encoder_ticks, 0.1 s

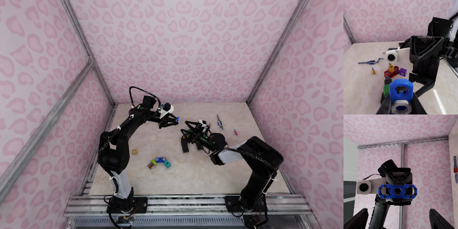R joints 34 102 34 83 -21 103, 333 -3 229, 54 81 23, 2 26 -96, 77. L joints -14 105 86 -36 73 55, 361 46 245, -8 -97 -25, -100 8 -1, 24. Camera -133 67 872, 66 0 -75, -1 -100 -1
2437,3211,2432,2997,1806,3215,77,1885,3247,3026,1637,2875,2675,24

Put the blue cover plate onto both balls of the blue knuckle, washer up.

2436,3208,2430,3001,1803,3217,75,1885,3247,3026,1637,2875,2675,0
